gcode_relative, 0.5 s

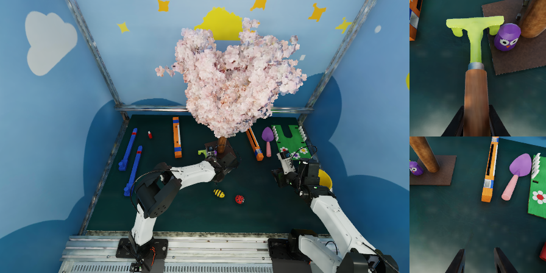R 294 -272 123, 72 25 -65, 33 -94 0, 33. L 342 35 59, 62 15 -77, 18 -98 -5, 22. Camera -126 62 870, 64 0 -77, 1 -100 1

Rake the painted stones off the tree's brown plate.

T1 G91 G1 X0.0 Y0.0 Z0.0 A0.0 B0.0 C0.0 S33.4
T2 G91 G1 X-19.2 Y15.5 Z-1.4 A0.0 B-0.3 C-7.5 S0.0
